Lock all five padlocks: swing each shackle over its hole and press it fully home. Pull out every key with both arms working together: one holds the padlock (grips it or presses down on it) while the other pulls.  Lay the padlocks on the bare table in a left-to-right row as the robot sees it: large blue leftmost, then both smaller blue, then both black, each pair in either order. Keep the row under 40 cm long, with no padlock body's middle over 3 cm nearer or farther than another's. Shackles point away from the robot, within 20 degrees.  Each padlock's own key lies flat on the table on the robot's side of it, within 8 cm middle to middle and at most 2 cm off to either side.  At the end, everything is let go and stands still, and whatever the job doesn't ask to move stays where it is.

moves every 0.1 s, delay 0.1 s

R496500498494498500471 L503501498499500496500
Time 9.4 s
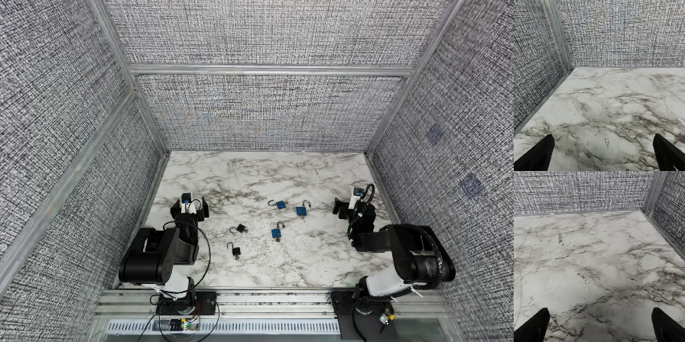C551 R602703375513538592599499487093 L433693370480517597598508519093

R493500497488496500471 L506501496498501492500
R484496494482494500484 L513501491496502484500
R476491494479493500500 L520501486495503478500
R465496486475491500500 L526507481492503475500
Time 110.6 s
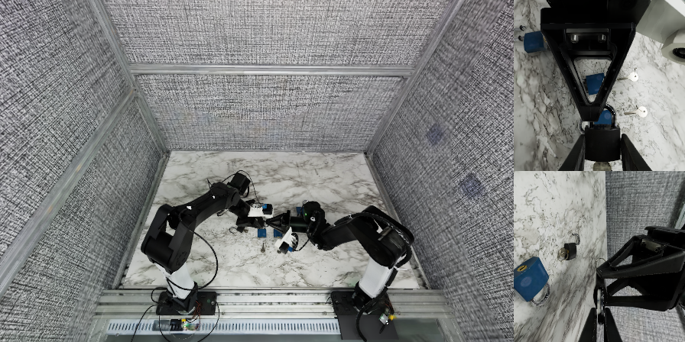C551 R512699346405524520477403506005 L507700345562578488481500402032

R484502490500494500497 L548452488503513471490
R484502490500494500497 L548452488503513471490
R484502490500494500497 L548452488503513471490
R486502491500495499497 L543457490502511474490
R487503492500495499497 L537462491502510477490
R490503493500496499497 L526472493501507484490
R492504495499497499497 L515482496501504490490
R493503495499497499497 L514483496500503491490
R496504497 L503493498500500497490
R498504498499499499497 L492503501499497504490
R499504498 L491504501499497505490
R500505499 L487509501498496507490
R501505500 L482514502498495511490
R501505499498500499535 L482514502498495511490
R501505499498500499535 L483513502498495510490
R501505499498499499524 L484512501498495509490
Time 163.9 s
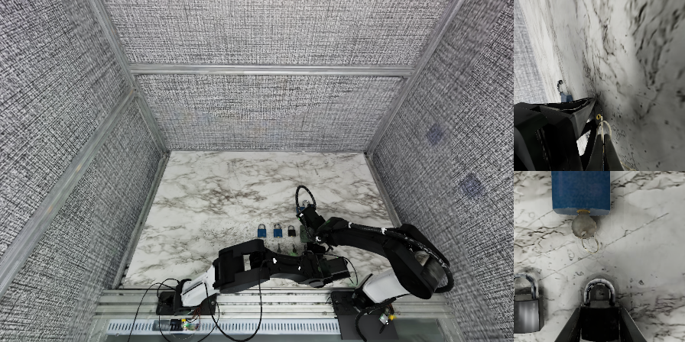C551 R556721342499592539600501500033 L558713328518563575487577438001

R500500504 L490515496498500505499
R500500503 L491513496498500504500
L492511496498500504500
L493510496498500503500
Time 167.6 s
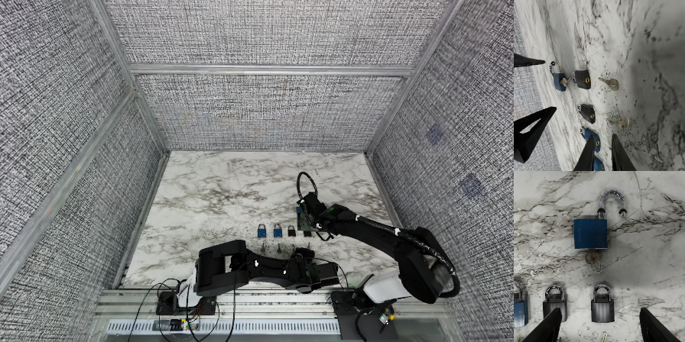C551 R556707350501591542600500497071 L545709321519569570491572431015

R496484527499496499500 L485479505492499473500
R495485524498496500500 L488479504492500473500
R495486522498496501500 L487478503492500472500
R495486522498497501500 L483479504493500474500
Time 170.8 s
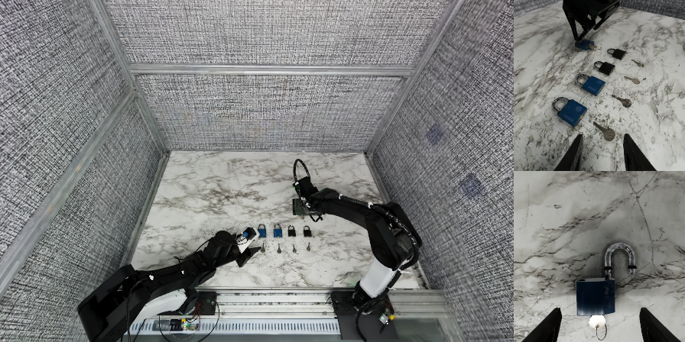C551 R554712368503591541600498499071 L503704326577547544551498414037

R498499501 L506480503507502493500
R498499501 L506481503507502494500
R498499501 L506481503507502494500
R499499502 L506481503507502494500
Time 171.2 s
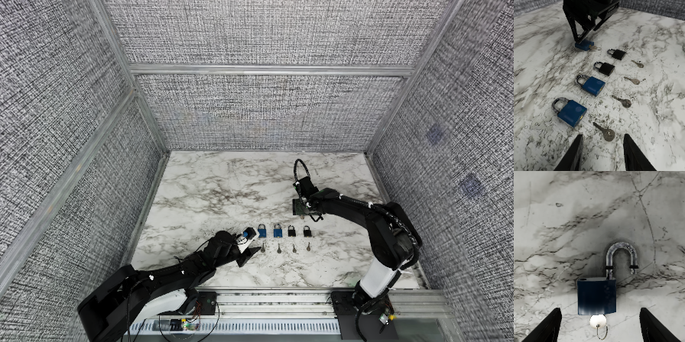C551 R554713368501592540600499500071 L503703326577547544551497414037

R499499502 L506481503507502494500
R499498502 L506481503507502494500
R499498502 L506481503507502494500
R499498502 L506482502507502494500
R499498502 L505485502505502495500
R499498502 L503491501503502497500
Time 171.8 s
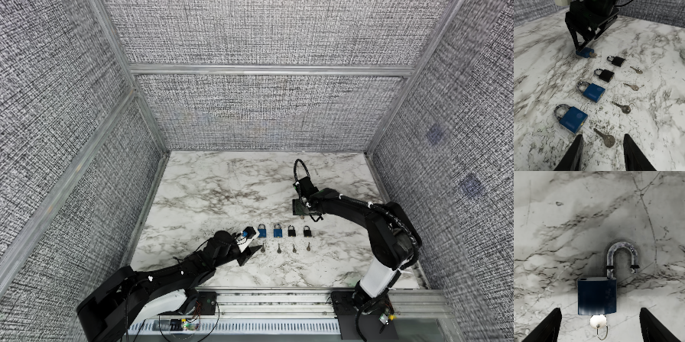C551 R554713368501592540600499500071 L504700327578542545551498414037

R499498502 L502495500502502499500
R499498502 L501496500
R499498502 L501496500
R499498502 L501496501
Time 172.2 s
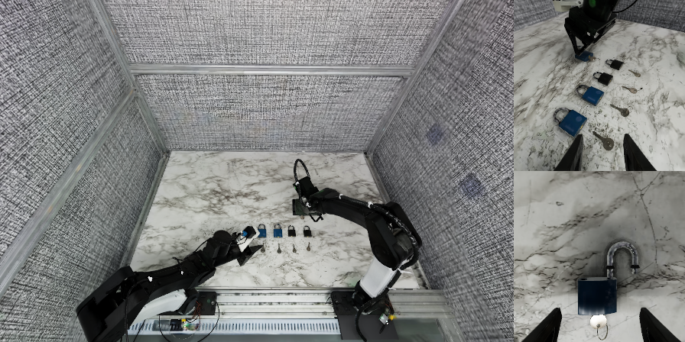C551 R554713368501592540600499500071 L504700327579541545550498413037

R499498502 L501497501
R499498502 L501497501
L501497501
L501497501
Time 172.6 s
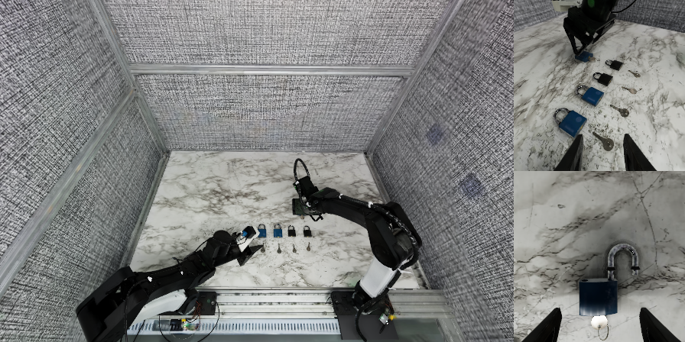C551 R554712368501592540600499500071 L504700327580541545550498413037

L501497501
L501497501
R500503500 L501497501
R500505501 L501497501
R499511503500499500500 L501497501
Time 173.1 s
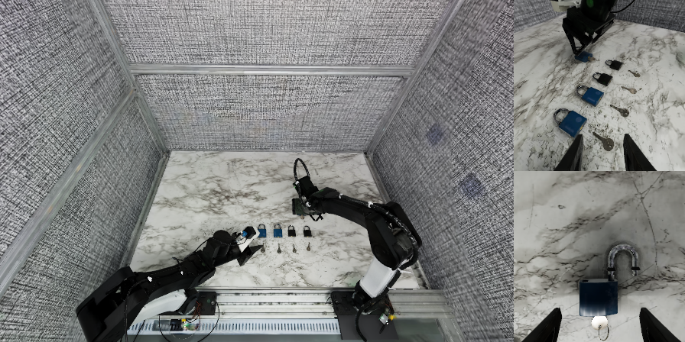C551 R554712368501592540600499500071 L504699327580541545549499413037

R499514504 L501497501
R499518504 L501497501
R499520502 L501497501
R500519500 L501497501
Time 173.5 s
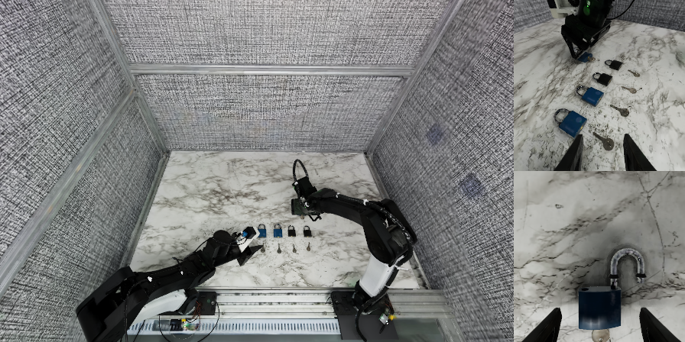C551 R553716370501592540600499500071 L504699327580541545549499413037

R501519497 L501497501
R501515497 L501498501
R502512496 L501498501
R502509496 L501498501
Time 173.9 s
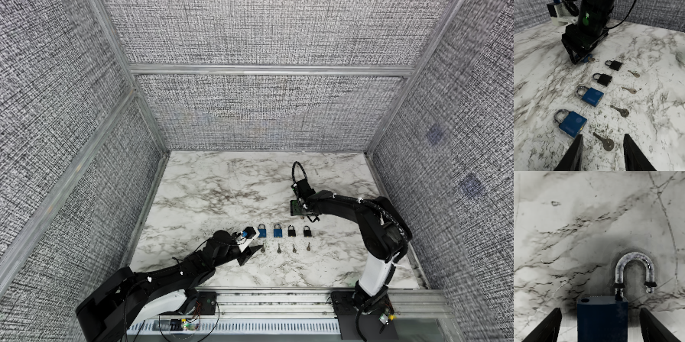C551 R552720371500591541600500500071 L504699327580541545549499413037

R502509495 L501498501
R503508494499499500460 L501498501
R503508494499499499460 L501498501
R503508493499500499460 L501498501
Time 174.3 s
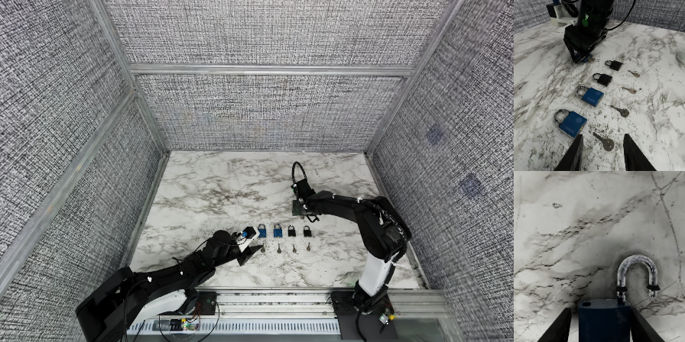C551 R552720371500591541600500501049 L504699327580541545549499413037

R503508493499500499460 L501498501
R503508493499500499460 L501498501
R503508493499500499460
R503502493
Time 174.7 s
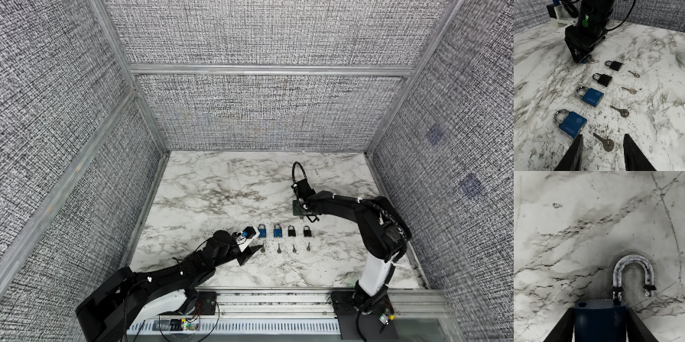C551 R552720371499591541600500501046 L505699327580540545549500413037

R503497493 L500500500500501499500
R503486493 L500500500501503498500
R503475493 L500501500501504498500
R502465493499496500490 L500503498500505498500
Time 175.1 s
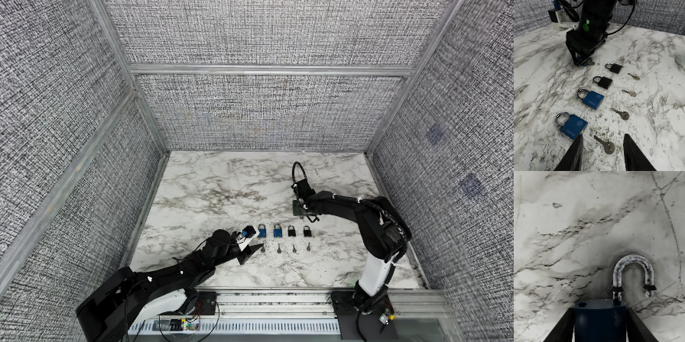C551 R553720371500591540600500501046 L505698327581539545548499413037

R499454496502492501490 L500503496500506499500
R494451499506484503490 L500504495500507499500
R492454499507478504490 L500505495500507499500
R490466495507474504490 L500506494500507499500
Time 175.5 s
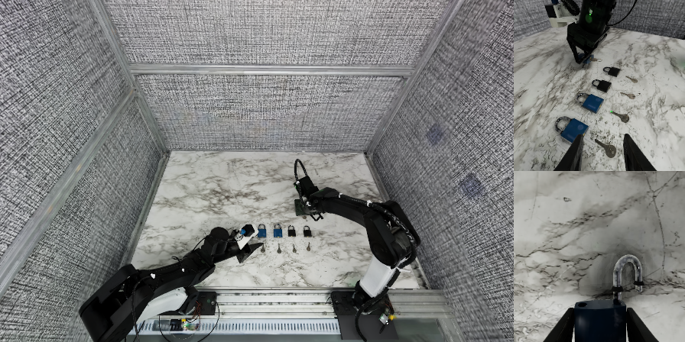C551 R553712368497592539600499510046 L505697328583536542545499411037

R488477491506472504490 L501505494500507499500
R486485486506471504490 L500505494500507499500
R484487486507470505490 L500506494500507499500
R481484488508470506490 L499505495500507499500
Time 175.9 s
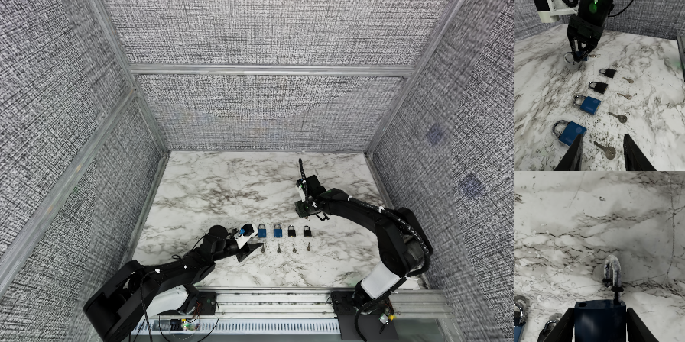C551 R551709364485592537594502534046 L505697328586534538540499409037

R478480489510470507490 L500504496500508499500
R476479488510469507490 L499502499500508499500
R476479486510469507490 L500500502500508498500
R475480485509469508490 L501496506500508498500
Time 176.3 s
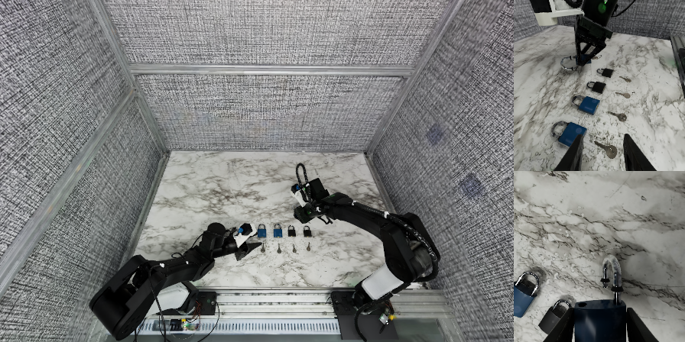C551 R547708360472590534581503559046 L504698329588533534536499407037

R475481483509469508490 L501495508500508498500
R475482482509469508490 L501494509500509498500
R475482480509469508490 L500497509499509499500
R474481480509468508490 L500500508498509499500
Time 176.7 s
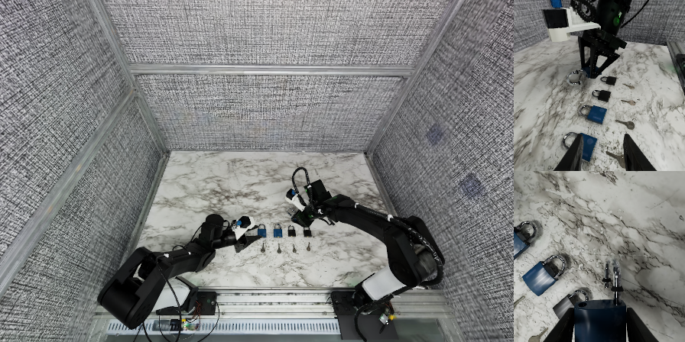C551 R543707355461588527562504578046 L504694335591529530532500405037

R474481479508468509490 L499502507497509500500
R475482478507467509490 L499504505496509500500
R476482478507467508490 L499504505495509500500
R478483478506467508490 L499505503495509500500
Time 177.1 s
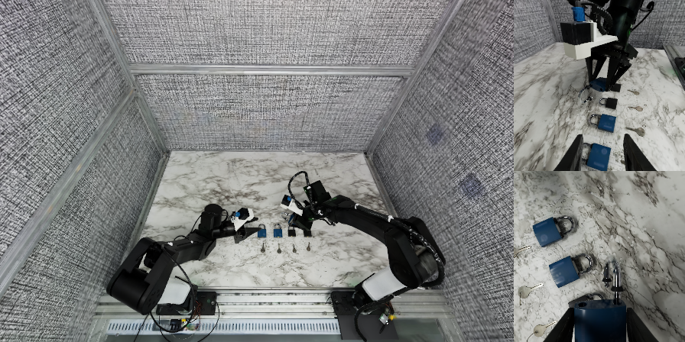C551 R538706350450585519538501592046 L504690341593525526526503404037

R478483480506467508490 L499507501494509500500
R480483483505467508490 L502509498494508500500
R481485485504467508490 L505511496494507501500
R485487485503472508490 L511514494494505501500
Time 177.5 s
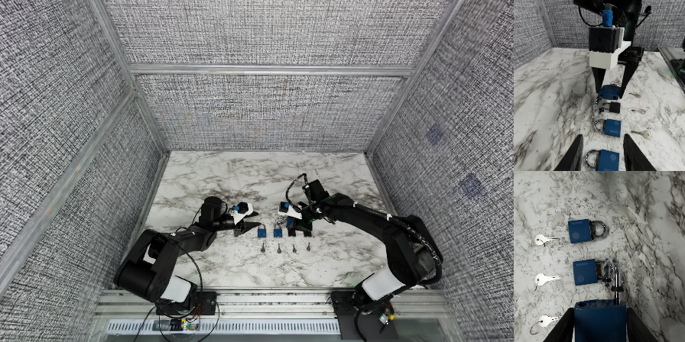C551 R535704346444583508510497599046 L505689345595523521521503402037

R488488486502477507490 L514514494494504501500
R490488487501483507490 L513514494494503501500
R491488491500489506490 L512511497495501501500
R492488493499493506490 L510508500496499501500
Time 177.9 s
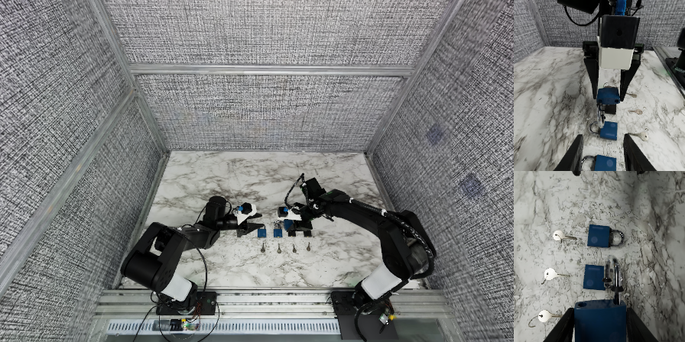C551 R533704344442581499490494599046 L508691344596524517517502401037

R493488494498495505490 L510509500496499501500
R493488494498497505490 L509510500495499502500
R493489495498497505490 L507510500495499502500
R493489495498498505490 L507510500495499502500
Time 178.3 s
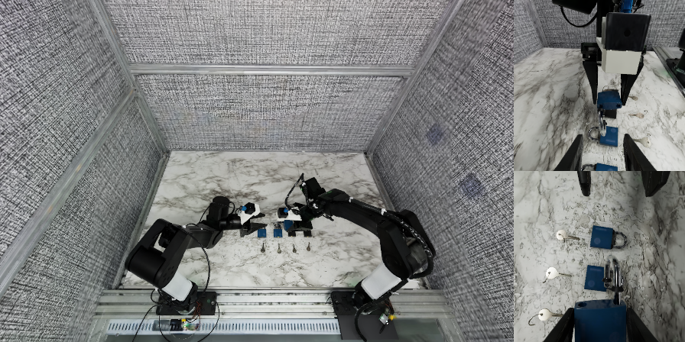C551 R533704344442581497487494599046 L511691344596524516516502401037

R493489495498498505490 L507511500495499502500
R493489495497498505490 L506511499495499502500
R493489495497498505490 L504510499495498501500
R493489495497498505490 L502509498495498501500
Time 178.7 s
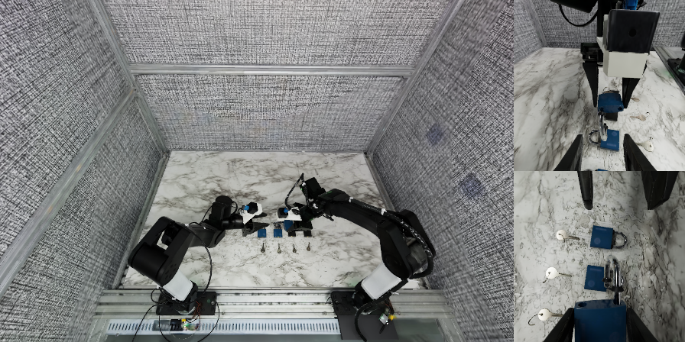C551 R533704344442581497487494599046 L513691345596524516516502401037

R493489495498498505490 L501509498495499501500
R493489495498498505490 L500510496495499502500
R494490496498498505490 L500511496494499502500
R495491496498498504490 L500511496494499502500
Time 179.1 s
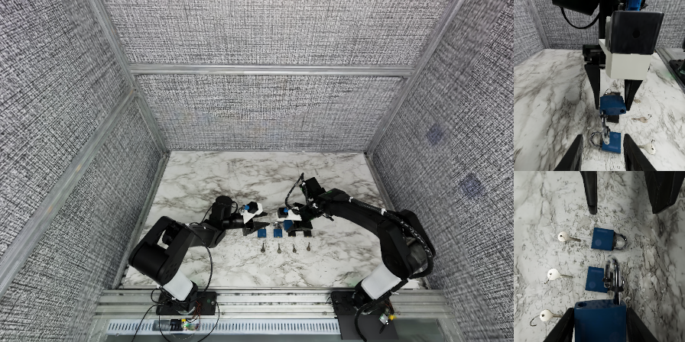C551 R532703343441581496486494599046 L513691345596523517517503402037

R495491496499498504490 L500511496494500502500
R495491497499498504490 L500511496495500502500
R495492497499499503490 L500511496495500502500
R495492497499499503490 L500511496495500502500
R496492497499499503490 L500511496494500502500
R496492497499499503490 L500511496494500502500
R496492497499499503490 L500510496495500502500
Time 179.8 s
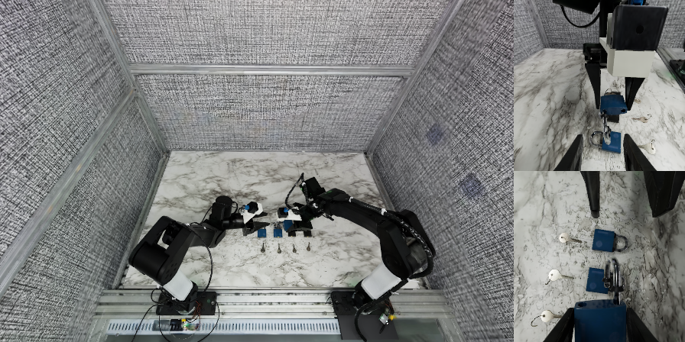C551 R532703343440580496486494599046 L513691346596523517517502402037

R496492497499499503490 L500509496495500502500
R496492497499499503490 L500509496495500502500
R496492497499499503490 L500509496495500502500
R496493498499499503490 L500509496495500502500
R497495498 L500509496495500502500
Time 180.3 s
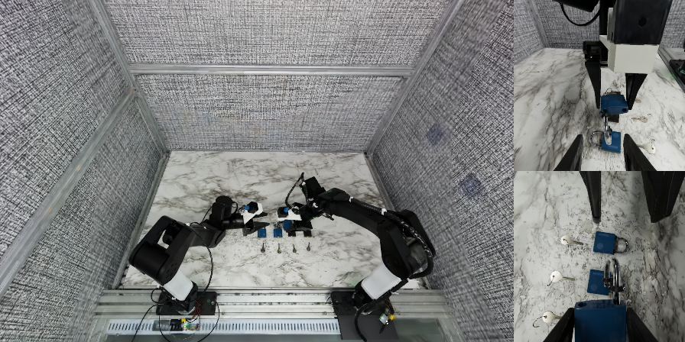C551 R531702343439579495485495599046 L513691346596523517517502402037

R498496499 L500509496495500502500
R499497499 L500508497496500502500
R499497499 L500506498497499501500
R499497499 L499504499
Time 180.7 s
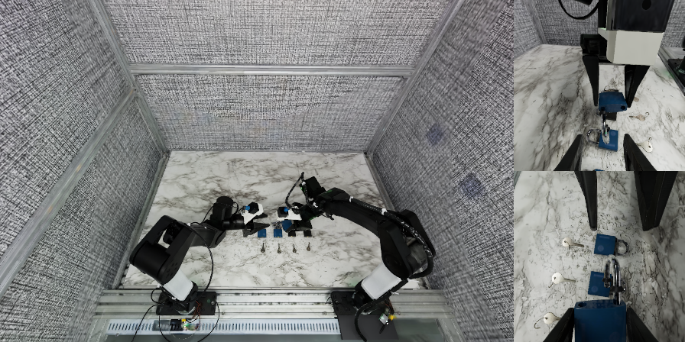C551 R531702343439579494485496599046 L513693345595525516517499401037

R499497500 L499502499
R499497500 L499502499
R499497499 L499502499
R499497499 L499502499
